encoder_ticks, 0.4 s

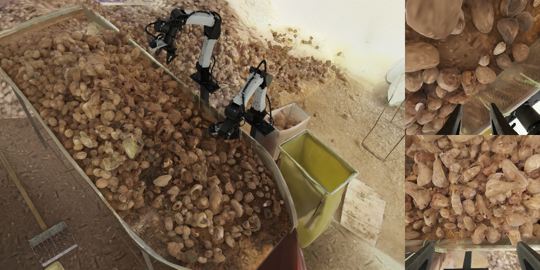R joints -13 76 98 -83 -6 -10, 275 -276 312, 48 -1 -87, -2 -100 0, 94. L joints 12 97 75 -80 9 55, 253 259 113, -15 -19 -97, -64 -73 24, 33. Camera 1114 997 1516, -42 -47 -78, -75 66 0
1895,2918,3168,1098,1978,1930,94,2185,3148,2902,1143,2147,2668,33

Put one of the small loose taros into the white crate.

1895,2918,3168,1098,1978,1930,94,2115,3136,2771,1280,2181,2697,33
